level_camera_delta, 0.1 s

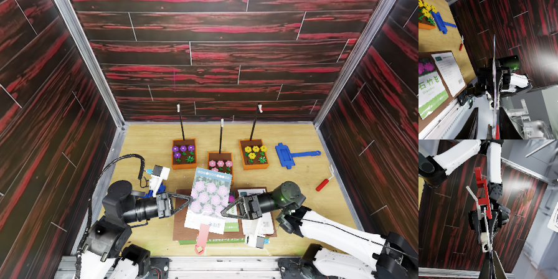R 45 607 218, -96 -10 -27, 19 -93 -31, 3. L -63 586 248, 95 13 27, 22 -91 -34, 26. Camera 914, 0 78 63, 100 0 0

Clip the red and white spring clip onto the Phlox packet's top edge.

R498507511498510497497 L481497480497507500501
